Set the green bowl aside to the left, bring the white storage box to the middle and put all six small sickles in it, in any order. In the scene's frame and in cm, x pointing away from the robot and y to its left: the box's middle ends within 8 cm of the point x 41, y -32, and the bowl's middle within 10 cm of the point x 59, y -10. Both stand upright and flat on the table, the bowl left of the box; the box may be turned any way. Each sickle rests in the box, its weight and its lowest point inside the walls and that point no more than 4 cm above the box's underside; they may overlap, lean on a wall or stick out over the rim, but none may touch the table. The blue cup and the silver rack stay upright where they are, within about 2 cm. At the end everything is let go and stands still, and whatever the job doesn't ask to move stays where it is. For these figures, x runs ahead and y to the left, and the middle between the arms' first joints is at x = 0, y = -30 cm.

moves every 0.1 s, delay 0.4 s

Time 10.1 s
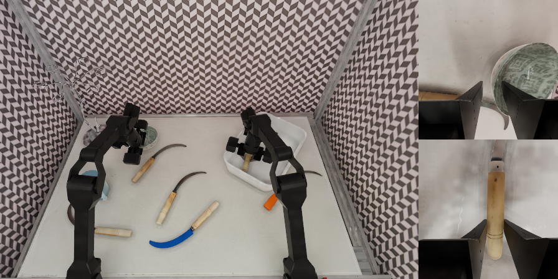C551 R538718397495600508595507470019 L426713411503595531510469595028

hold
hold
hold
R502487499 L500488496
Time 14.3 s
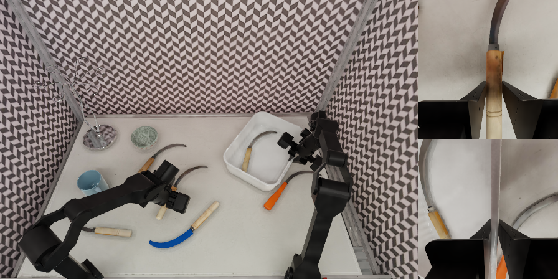C551 R581709391476596516579529446005 L462710351511594533594500467019

R500497501
R500497501
R500497501
R500497501
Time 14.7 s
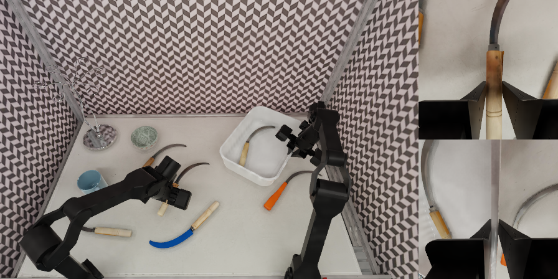C551 R577699391475596516579529446005 L463708352511594533594500467019

R500498501
R499498501
hold
hold
hold
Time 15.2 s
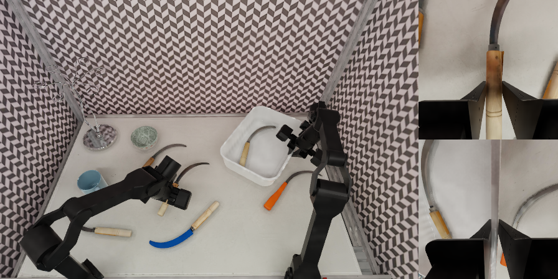C551 R577699391475596516579529446005 L463708352511594533594500467019

hold
L496488500
L492477500
L486458500
L482447500
R486500494499502499495 L482447500
R472500488498505499495 L484455499
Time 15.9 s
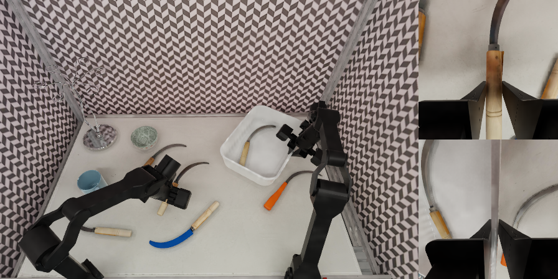C551 R577699392475595517579530446005 L462705352511594533594500467019

R454502480495511499495 L489468499
R443502476495517499495 L493477500
R438501474496522497495 L497489500
R437501474497524497495 L499496500
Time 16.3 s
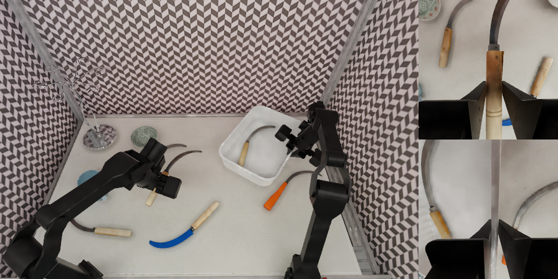C551 R574699390477596516578529445005 L456686352511594533595501468019

R439500474499525497495
R439500474500525498495
R439500475502525499495
R439499475504525500495
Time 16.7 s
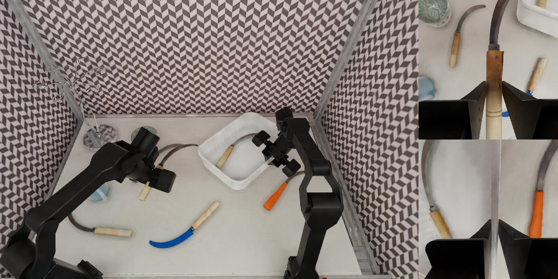C551 R551699381485598516564522426005 L453678352511594533595500467019

R439503475506523502495
R439507475506521503495
R448519480505515503495
R457527484504510503495
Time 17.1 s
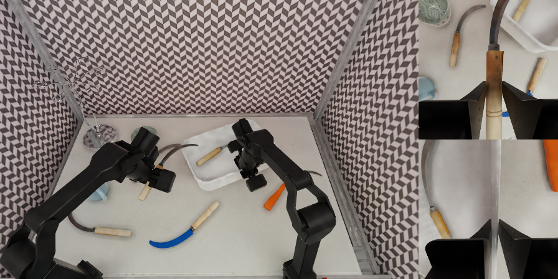C551 R526699370495598520536521409005 L453678352511594533595500467019

R477528492502505502495
R490524497
R499513501
R500506501
